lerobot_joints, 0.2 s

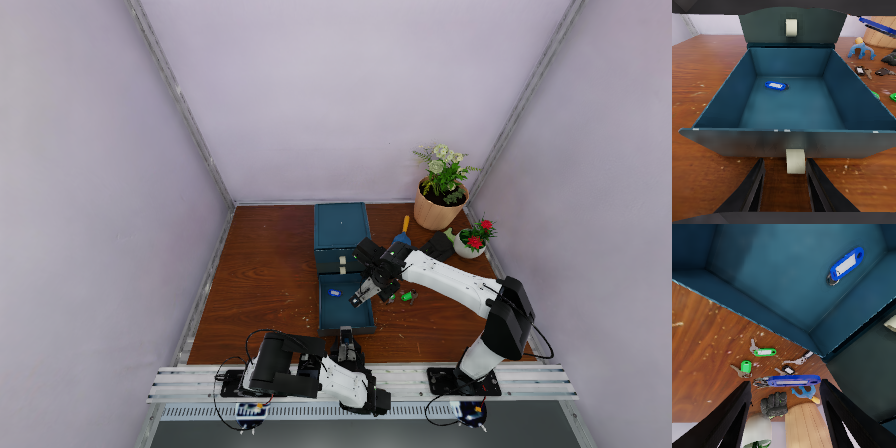R joints 50 96 80 -63 9 -81, 251 -65 124, 23 2 -97, 76 62 19, 62. L joints -98 113 56 -56 -63 -116, 112 42 33, 90 5 -43, 6 -100 0, 44. Camera -115 65 867, 65 0 -76, 0 -100 -1
{"right_j1.pos": 49.7, "right_j2.pos": 96.3, "right_j3.pos": 80.4, "right_j4.pos": -63.2, "right_j5.pos": 9.2, "right_j6.pos": -81.2, "right_grip.pos": 69, "left_j1.pos": -98.5, "left_j2.pos": 113.1, "left_j3.pos": 55.9, "left_j4.pos": -56.4, "left_j5.pos": -62.9, "left_j6.pos": -116.2, "left_grip.pos": 48}

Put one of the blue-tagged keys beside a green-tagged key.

{"right_j1.pos": 45.9, "right_j2.pos": 87.0, "right_j3.pos": 65.7, "right_j4.pos": -61.7, "right_j5.pos": 11.2, "right_j6.pos": -98.8, "right_grip.pos": 65, "left_j1.pos": -98.5, "left_j2.pos": 113.1, "left_j3.pos": 55.9, "left_j4.pos": -56.4, "left_j5.pos": -62.9, "left_j6.pos": -116.2, "left_grip.pos": 49}
